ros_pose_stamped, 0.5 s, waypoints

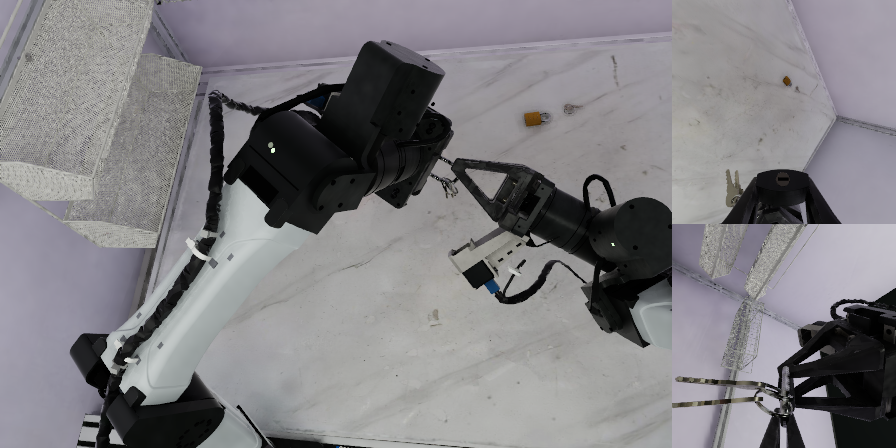R 324 3 302, 40 87 28, -58 0 82, 5. L 344 41 328, 60 -29 -75, 57 -50 65, 32. Camera 1 2 848, 41 23 -88, 10 -97 -21
right_pose: {position: {x: 0.3244, y: 0.0033, z: 0.3022}, orientation: {x: -0.035, y: 0.599, z: 0.705, w: 0.378}}
right_gripper: {position: 0.0046}
left_pose: {position: {x: 0.3437, y: 0.0410, z: 0.3281}, orientation: {x: 0.837, y: 0.414, z: 0.219, w: 0.282}}
left_gripper: {position: 0.0323}

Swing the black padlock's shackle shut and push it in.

right_pose: {position: {x: 0.3235, y: 0.0023, z: 0.3016}, orientation: {x: 0.003, y: 0.602, z: 0.729, w: 0.326}}
right_gripper: {position: 0.0000}
left_pose: {position: {x: 0.3436, y: 0.0412, z: 0.3282}, orientation: {x: 0.837, y: 0.414, z: 0.219, w: 0.282}}
left_gripper: {position: 0.0000}
